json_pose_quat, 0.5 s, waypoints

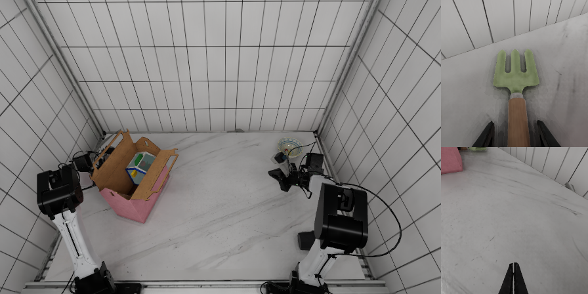R 410 -266 108, 54 68 -50, 79 -61 3, 0. L 541 410 21, 80 -43 -42, -48 -88 -1, 45. Camera -130 -64 898, 66 1 -75, 0 -100 -1
{"right": {"position": [0.410, -0.266, 0.108], "rotation": [0.212, -0.773, -0.389, -0.454], "gripper": 0.000}, "left": {"position": [0.541, 0.410, 0.021], "rotation": [0.129, 0.814, -0.211, 0.525], "gripper": 0.045}}

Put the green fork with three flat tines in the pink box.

{"right": {"position": [0.410, -0.266, 0.107], "rotation": [0.212, -0.774, -0.388, -0.454]}, "left": {"position": [0.541, 0.410, 0.020], "rotation": [0.130, 0.815, -0.210, 0.524], "gripper": 0.001}}
